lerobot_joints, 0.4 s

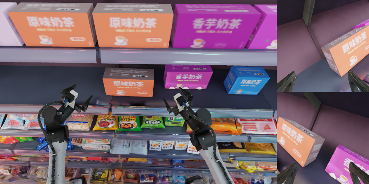R joints 16 57 69 1 -14 -22, 312 -176 408, 84 50 20, 39 -82 42, 92. L joints 13 61 68 11 45 12, 329 265 410, 82 -53 22, -42 -81 -41, 92. Camera -230 -9 1006, 68 0 -73, 0 -100 0
{"right_j1.pos": 16.3, "right_j2.pos": 57.2, "right_j3.pos": 68.8, "right_j4.pos": 0.5, "right_j5.pos": -14.3, "right_j6.pos": -22.1, "right_grip.pos": 98, "left_j1.pos": 13.3, "left_j2.pos": 61.1, "left_j3.pos": 68.5, "left_j4.pos": 10.5, "left_j5.pos": 44.9, "left_j6.pos": 12.0, "left_grip.pos": 99}

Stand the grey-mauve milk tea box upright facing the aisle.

{"right_j1.pos": 16.2, "right_j2.pos": 55.4, "right_j3.pos": 67.7, "right_j4.pos": -1.3, "right_j5.pos": -12.3, "right_j6.pos": -19.7, "right_grip.pos": 99, "left_j1.pos": 13.7, "left_j2.pos": 59.4, "left_j3.pos": 66.9, "left_j4.pos": 8.6, "left_j5.pos": 44.6, "left_j6.pos": 10.0, "left_grip.pos": 100}
